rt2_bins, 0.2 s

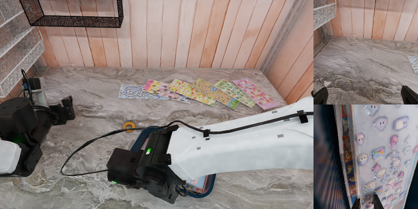R 172 -42 53, 45 -24 -86, 77 -38 51, 15. L 384 320 126, 98 8 -19, 9 -99 6, 91. Camera -48 25 534, 71 -5 -70, -3 -100 4

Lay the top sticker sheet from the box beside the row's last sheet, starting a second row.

0 126 128 130 123 117 128 255 128 128 128 128 128 128 0
